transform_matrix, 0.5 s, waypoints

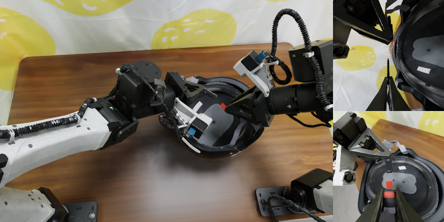R 206 -134 186, 26 69 -67, 71 -61 -35, 27. L 257 -60 184, 37 -88 -31, -25 22 -94, 5. Camera -31 60 674, 43 -7 -90, -8 -100 4
right matrix: 0.657 0.706 0.262 0.206 0.383 -0.613 0.691 -0.134 0.649 -0.354 -0.673 0.186; gripper: 0.027
left matrix: -0.896 -0.248 0.367 0.257 -0.422 0.224 -0.879 -0.060 0.136 -0.942 -0.305 0.184; gripper: 0.005

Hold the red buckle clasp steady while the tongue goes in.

right matrix: 0.644 0.714 0.274 0.208 0.383 -0.611 0.693 -0.134 0.662 -0.341 -0.667 0.193; gripper: 0.000
left matrix: -0.907 -0.258 0.332 0.244 -0.391 0.226 -0.892 -0.075 0.155 -0.939 -0.306 0.186; gripper: 0.000
